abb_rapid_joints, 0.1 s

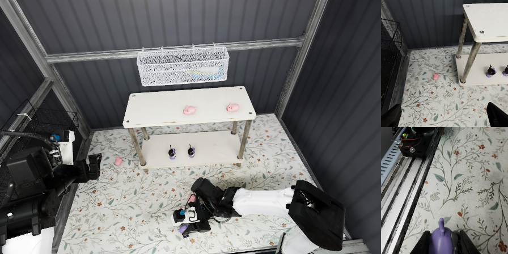R joints 54 88 43 -9 -35 -39, 129 39 83, -19 73 -66, 97 25 -1, 34. L joints 11 54 79 -55 14 8, 269 316 375, 87 -8 -48, -8 -100 1, 94. Camera -120 10 874, 69 -4 -72, -10 -99 -4
T_ROB_R: MoveAbsJ [53.7,88.5,43.2,-8.8,-35.3,-39.3], vmax, fine, tool0;
T_ROB_R: g_MoveTo 34.0;
T_ROB_L: MoveAbsJ [10.8,53.7,79.4,-55.1,14.3,7.9], vmax, fine, tool0;
T_ROB_L: g_MoveTo 93.8;

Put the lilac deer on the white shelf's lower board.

T_ROB_R: MoveAbsJ [52.6,85.5,41.5,-6.3,-30.6,-33.0], vmax, fine, tool0;
T_ROB_R: g_MoveTo 29.4;
